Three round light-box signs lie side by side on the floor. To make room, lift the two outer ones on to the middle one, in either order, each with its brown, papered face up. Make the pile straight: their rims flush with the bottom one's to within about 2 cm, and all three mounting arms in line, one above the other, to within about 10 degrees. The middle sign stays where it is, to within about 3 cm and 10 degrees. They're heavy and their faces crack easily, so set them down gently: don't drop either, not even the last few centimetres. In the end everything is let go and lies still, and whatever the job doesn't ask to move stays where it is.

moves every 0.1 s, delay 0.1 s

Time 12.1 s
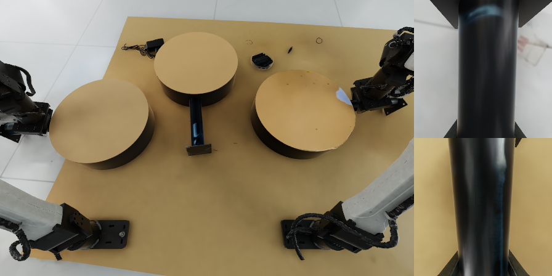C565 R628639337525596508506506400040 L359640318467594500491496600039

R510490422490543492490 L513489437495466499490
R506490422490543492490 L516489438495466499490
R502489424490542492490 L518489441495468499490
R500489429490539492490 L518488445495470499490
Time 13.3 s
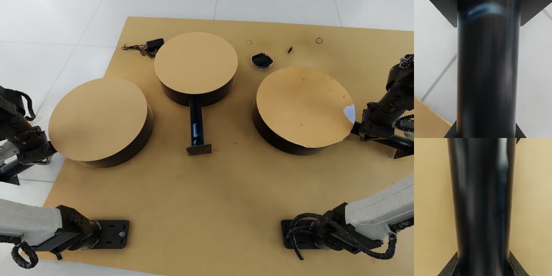C565 R625639312523597491455502411040 L368640295472595485445497583039

R501488454491523493490 L511487469495485499490
R503487457491521493490 L510487472495487499490
R504487460491519493490 L508487474495488499490
R505487462491518493490 L507487476495489499490
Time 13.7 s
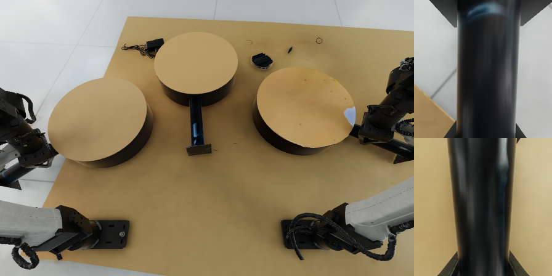C565 R624639309522597489450502414040 L369640292473595483440497580039

R505487463491518493490 L507487477495490499490
R505487463491518493490 L507487477495490499490
R505487463491517493490 L507487477495490500490
R506488466491516493490 L506487478495491499490
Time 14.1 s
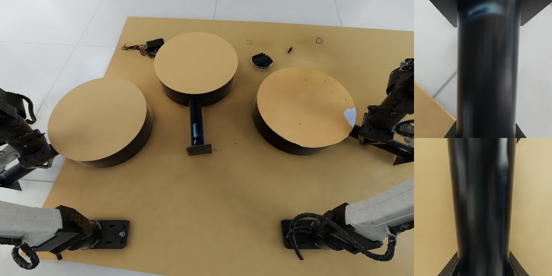C565 R623639308522597488447501415040 L370640291473595483438497578039

R506488472491513492490 L505488482495493499490
R507489479493510492490 L503491486496496499490
R507492486494507493490 L502493492497499500490
R507494491496504493490 L501495496
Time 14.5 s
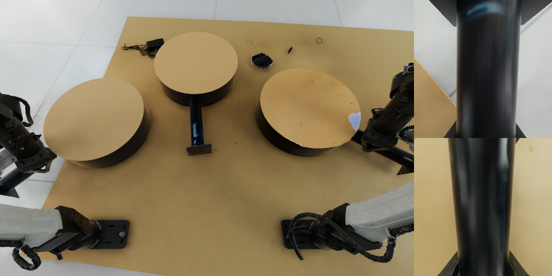C565 R623637302521596481440498420040 L371638287475595479432499573039

R508496495497503494490 L501497498498502500490
R509497498498501494490 L500498499498502500490
R508497500499501494490 L500498499498503500490
R508498502500500495490 L500498499498503500490
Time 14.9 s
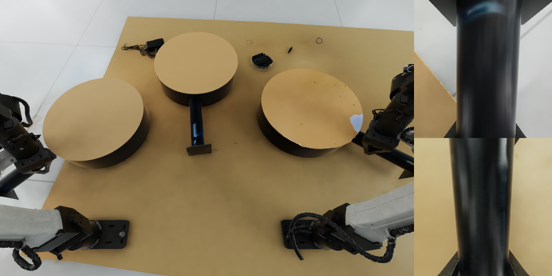C565 R623636299521595478437496422040 L371637286476594478431499572039

R508498503500499495490 L500498499498503500490
R507499504501499496490 L500498500498503500490
R506499504501499497490
R506499505501499497490
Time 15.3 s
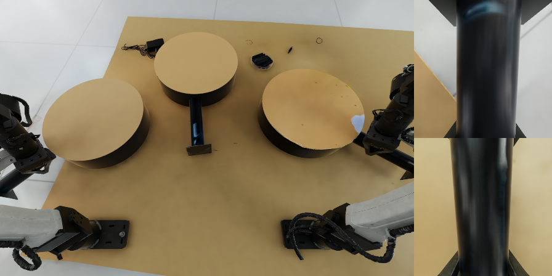C565 R623636299523595477436496423040 L371637286476594478431499572039

R506499504501499497490
R505499504501499497490
R505499505501499497490
R505500505
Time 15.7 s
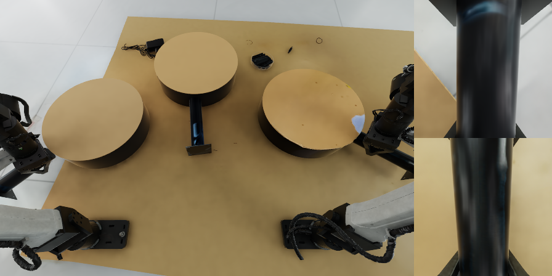C565 R624636299523594476436496423040 L371637286475594477431499573039

R504500505
R504500505
R504500505
R503503505 L501504499
R503506505 L500507499
R503509505 L500510499
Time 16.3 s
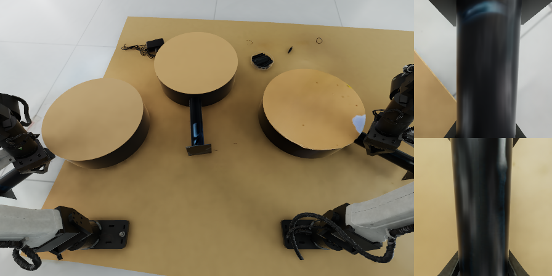C565 R624636298524594476436497423040 L371637286475594477431499573039

R502512504 L501513499
R502512504502499500540 L501513499499501499540
R502511505502499500540 L501513499499501499540
R499510505502499501539 L501513499500500499539
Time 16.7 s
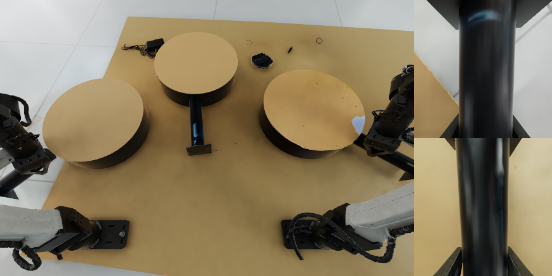C565 R627636298530592476435501424062 L370636286474594476433501574061

R483514505501496510508 L502514505503498499509
R475517506501494515500 L502515507505497499500
R472519506501493518500 L501514508505497499500
R473519505501494518500 L499512510506497500500
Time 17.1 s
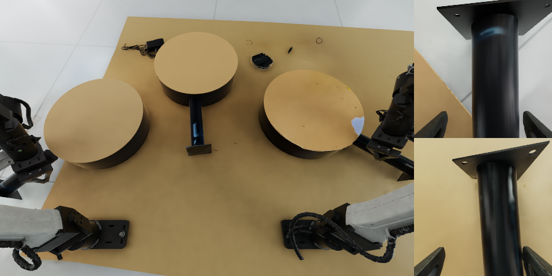C565 R632634298539589475433508426085 L371637283475593473434504575084

R473518505502494517500 L498509513507498500500
R474507504504496519500 L498496512508498499500
R476496504506497519500 L499483509508498496500
R479475505510498521510 L500464507511498492510
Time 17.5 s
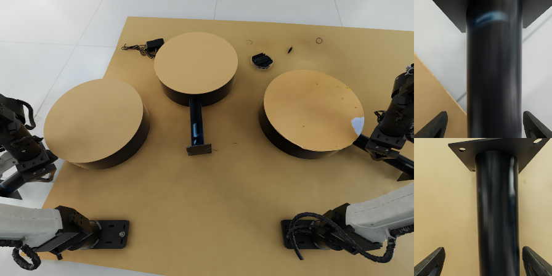C565 R630635298534591476436504423085 L372639285477594475434503575084

R481455508514499523510 L499445507514499489510
R482445512519500524505 L503438508517500486505
R476446512521500525500 L510443507517502483500
R471461509518499525500 L516458503513503483500
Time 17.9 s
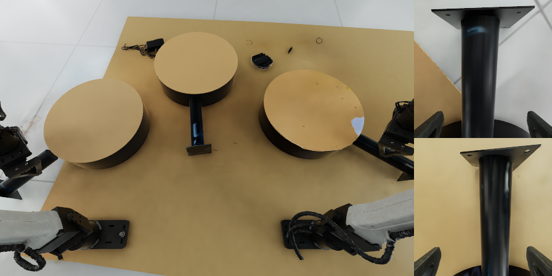C565 R629627300523596482436501423094 L370629288484598487431498572093

R469472508515499524500 L517468501510504484500
R474481508511486519500 L514476500506517489500
R479485508509473515500 L509480500505529494500
R483487509507455512500 L505484500504547497500
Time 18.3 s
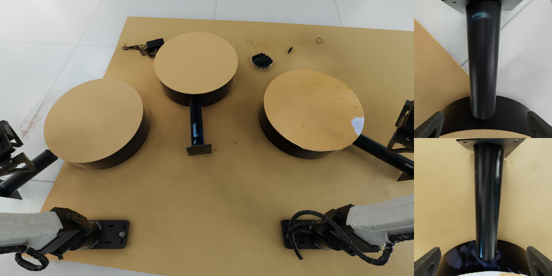C565 R625619300507599491441497419094 L373621289499600496435503576093

R487486509507441510500 L502484500504561499500
R489486510507432510500 L500484500504570499500
R490486510507427509500 L499484500504575500500
R491487510507424509500 L499484500504578500500
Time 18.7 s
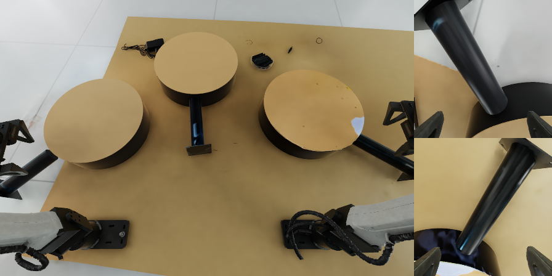C565 R624619299505599491484492402094 L374621289502600496476504597093

R491487511507423509500 L498485501505579500500
R491487511507423509500 L498484501505579500500
R491487511507423509500 L497485501505580500500
R491487511507422509500 L497484501505580501500
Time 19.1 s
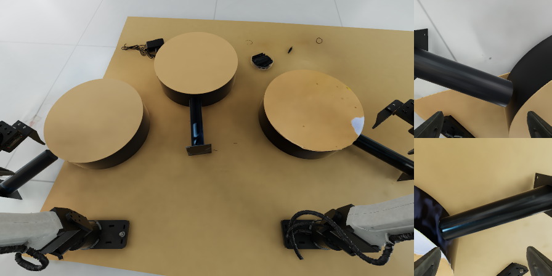C565 R623619299504599491555490417094 L374621289503600496548503588093

R492487511507422509500 L497484502505580501500
R492487512508422509500 L497485502505580501500
R492487512508422509500 L497485502505580501500
R492487512508422509500 L497485502505580501500
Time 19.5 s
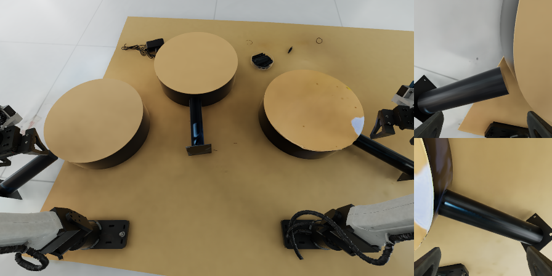C565 R623619299504599490599495488094 L375621289503600495598498521093

R493487512508422508500 L497485502505580501500
R493487511508431508500 L497485502505571501500
R493487511508440507500 L497484502505563501500
R492487512511460509500 L497485502507543500500
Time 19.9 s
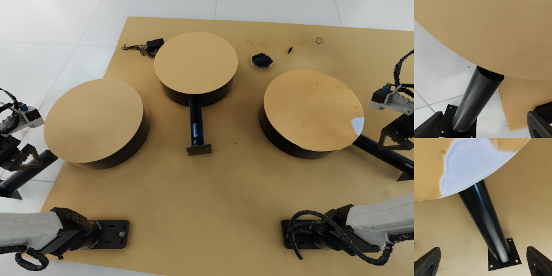C565 R623619299504599490586501551094 L375621289503600495591496458093

R491488513514476510500 L498485503510526498500
R489488514518489515500 L500486505514513494500
R485489516522495519500 L503487508518507490500
R482489519524498522500 L506487510520505487500
